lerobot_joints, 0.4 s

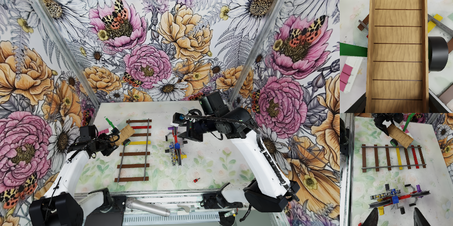R joints 32 80 109 -80 -27 -47, 212 -78 388, 24 69 -69, 97 -12 22, 45. L joints 11 67 47 -41 20 55, 290 300 146, 53 -25 -81, -69 -68 -24, 66. Camera -98 -26 885, 63 -1 -77, -3 -100 0
{"right_j1.pos": 32.2, "right_j2.pos": 80.2, "right_j3.pos": 109.1, "right_j4.pos": -79.9, "right_j5.pos": -27.0, "right_j6.pos": -46.7, "right_grip.pos": 48, "left_j1.pos": 10.8, "left_j2.pos": 66.9, "left_j3.pos": 47.0, "left_j4.pos": -40.6, "left_j5.pos": 20.1, "left_j6.pos": 55.3, "left_grip.pos": 71}

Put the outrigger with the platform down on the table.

{"right_j1.pos": 32.2, "right_j2.pos": 80.2, "right_j3.pos": 109.1, "right_j4.pos": -79.8, "right_j5.pos": -27.0, "right_j6.pos": -46.7, "right_grip.pos": 48, "left_j1.pos": 42.8, "left_j2.pos": 77.6, "left_j3.pos": 45.1, "left_j4.pos": -53.6, "left_j5.pos": 29.9, "left_j6.pos": 69.7, "left_grip.pos": 27}
